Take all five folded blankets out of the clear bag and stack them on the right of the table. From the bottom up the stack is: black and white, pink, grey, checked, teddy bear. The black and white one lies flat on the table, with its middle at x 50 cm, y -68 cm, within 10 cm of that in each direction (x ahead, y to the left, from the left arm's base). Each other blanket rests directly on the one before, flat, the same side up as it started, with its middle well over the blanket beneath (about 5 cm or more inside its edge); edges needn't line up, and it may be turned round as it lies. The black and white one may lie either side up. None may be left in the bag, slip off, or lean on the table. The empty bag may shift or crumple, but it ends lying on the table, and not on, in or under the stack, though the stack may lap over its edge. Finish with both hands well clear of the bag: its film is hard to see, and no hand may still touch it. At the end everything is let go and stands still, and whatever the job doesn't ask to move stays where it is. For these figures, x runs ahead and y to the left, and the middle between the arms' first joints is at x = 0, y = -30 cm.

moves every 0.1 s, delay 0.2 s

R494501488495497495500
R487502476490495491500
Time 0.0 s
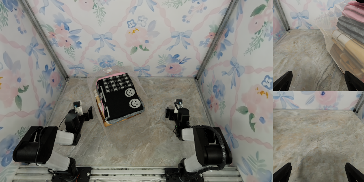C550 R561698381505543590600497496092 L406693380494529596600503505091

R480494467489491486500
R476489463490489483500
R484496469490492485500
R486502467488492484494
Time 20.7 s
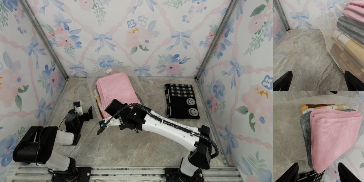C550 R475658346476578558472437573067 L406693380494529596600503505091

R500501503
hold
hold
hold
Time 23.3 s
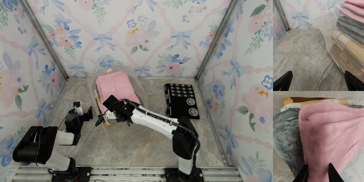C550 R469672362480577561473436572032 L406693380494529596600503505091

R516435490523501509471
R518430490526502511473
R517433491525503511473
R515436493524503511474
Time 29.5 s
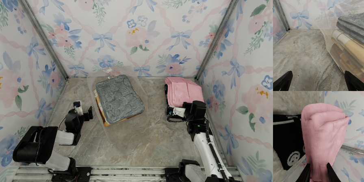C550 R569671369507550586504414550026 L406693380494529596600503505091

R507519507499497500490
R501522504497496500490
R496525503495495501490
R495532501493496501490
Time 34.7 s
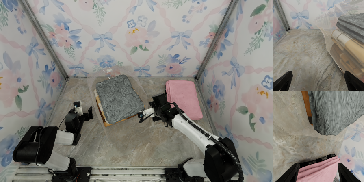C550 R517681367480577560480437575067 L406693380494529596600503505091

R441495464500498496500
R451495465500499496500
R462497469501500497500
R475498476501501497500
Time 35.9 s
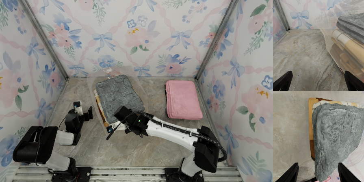C550 R479675348472577557469436571067 L406693380494529596600503505091

R503503500
R502502500
hold
hold
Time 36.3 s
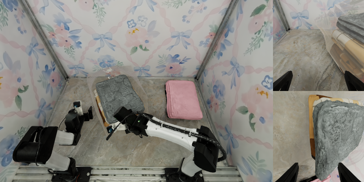C550 R480676348475577558469437571067 L406693380494529596600503505091

hold
R493504512499499501500
R485507525499498502500
R484505525500498502500
R483502529501498503500
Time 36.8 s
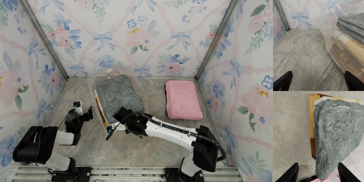C550 R479677349476578558468437571067 L406693380494529596600503505091

R481499529502497504500
R480499530502497504500
R483502529501497503500
R490502517501497502493
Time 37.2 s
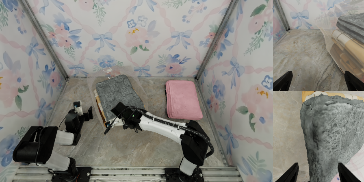C550 R476680357477579557468438572067 L406693380494529596600503505091

R494499507502497503493
R496498500502497503485
R497499499502497503488
R499498500502498503460
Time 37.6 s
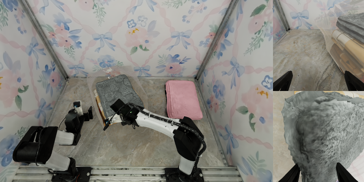C550 R474683362478579557468439572058 L406693380494529596600503505091

R498495500502498503460
R500496500501498502460
R503501498499498500461
R504488498504498501462
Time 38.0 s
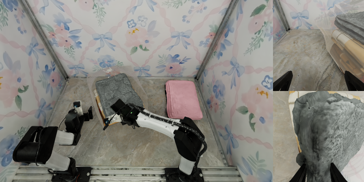C550 R473682363476577559470436571038 L406693380494529596600503505091

R505474497508499503463
R507456494514499506463
R510442491518499509465
R515434489522500511467
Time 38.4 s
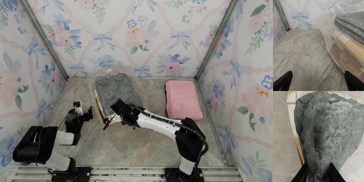C550 R474678362475573563471432567033 L406693380494529596600503505091

R516427491525502513470
R514430493525502513471
R512433495524502513471
R507446501519502512471
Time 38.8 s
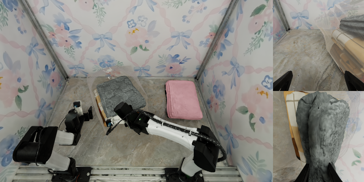C550 R478667357471564571472423557029 L406693380494529596600503505091

R504454506516503511490
R501460510513503511490
R500463510512503511490
R499464509511503511490
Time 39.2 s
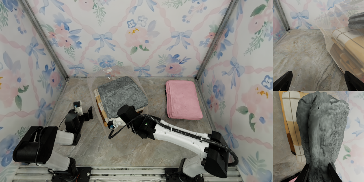C550 R481660354469557576473418550029 L406693380494529596600503505091

R499464508511503511490
R499466508510503511490
R497471507509502510490
R496480505506501508490
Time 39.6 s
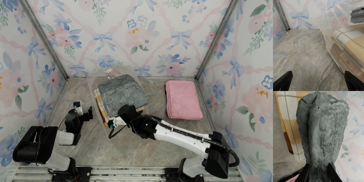C550 R481658355469554579474416547029 L406693380494529596600503505091

R495490504503500505490
R495498502501499503490
R497501501
R497502500
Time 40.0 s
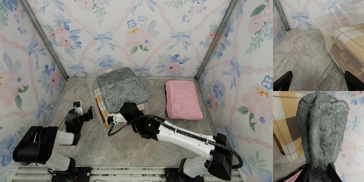C550 R481651356467546583481411542028 L406693380494529596600503505091

R498502500
R498501499
R498501499
R498502499
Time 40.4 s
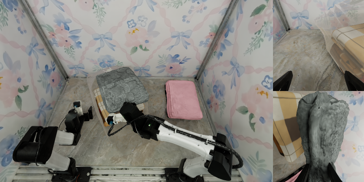C550 R481651356466545583482411541028 L406693380494529596600503505091

R498502499
hold
hold
hold
hold
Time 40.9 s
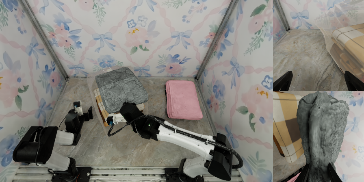C550 R480651356466545582482411541028 L406693380494529596600503505091

hold
R515501503500502500490
R530501505499504500490
R531500505499504499490
R538495505500505500490
R540494504501505500490
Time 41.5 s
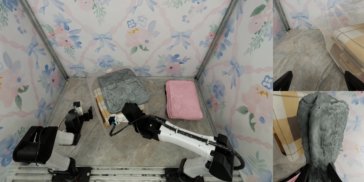C550 R484653357467547582482411543028 L406693380494529596600503505091

R544498503500505499490
R547499505500505499490
R546500505499505499490
R545502504499504498490
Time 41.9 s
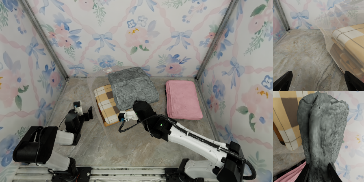C550 R499651360473545585487411543028 L406693380494529596600503505091

R543503503499504498490
R543503503498503498490
R541504502498502499490
R541505503498502499490
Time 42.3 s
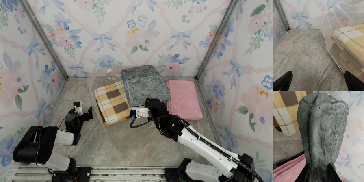C550 R512651362479544587491410543028 L406693380494529596600503505091

R539506502499502499490
R537507502498501499490
R536507503499501499490
R536507504499500499490
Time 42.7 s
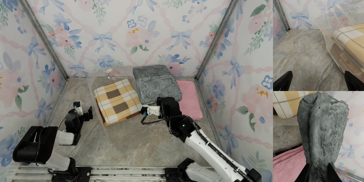C550 R528652365486544589495410544028 L406693380494529596600503505091

R534507504500500500490
R533507504501500500490
R532505505502499501490
R532503507503499501490
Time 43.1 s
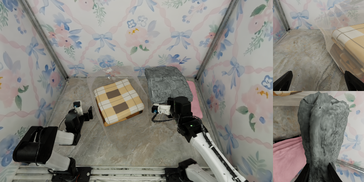C550 R543655366494547588497412547028 L406693380494529596600503505091

R531502508503499501490
R529503508504499501490
R528506509503499501490
R514504508503497501490
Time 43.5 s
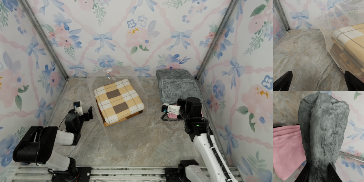C550 R558660367502548588501412548028 L406693380494529596600503505091

R511512507499496500490
R511519505497496500490
R515526504495497501490
R512536499492499501490
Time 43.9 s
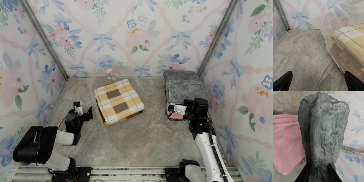C550 R567663368505549587503413549028 L406693380494529596600503505091

R503541497489497501490
R495537496490496501490
R493536497490495501490
R493538496489496502490
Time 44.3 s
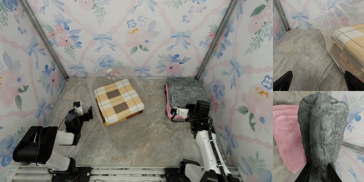C550 R573675367508558581505419558028 L406693380494529596600503505091

R493541494488496502490
R493543492486497503490
R492529494489497503518
R492516497491497503518
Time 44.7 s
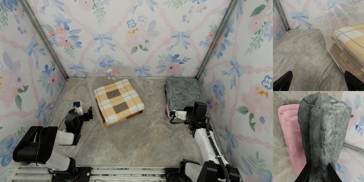C550 R573684367507565576504424565028 L406693380494529596600503505091

R491508493491497503533
R492505489490497503517
R490503478487497503519
R488505468485497503510
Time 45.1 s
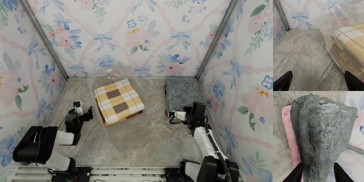C550 R573685368506566575504425566061 L406693380494529596600503505091

R486509461483497503505
R482512466484496503500
R480516472485496503500
R480517477486496504500
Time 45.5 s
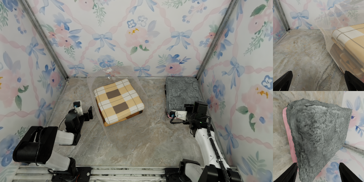C550 R571680364506566575502425566071 L406693380494529596600503505091

R483516479487497504500
R486515480488498504500
R486513481488498504500
R486513482489498504500
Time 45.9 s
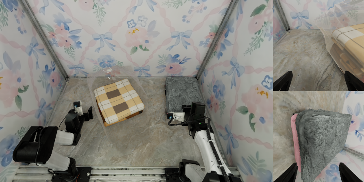C550 R567680363504567574499426567071 L406693380494529596600503505091

R486512482489498504500
R489514483489499504500
R492515483488500504500
R494516484488500503500
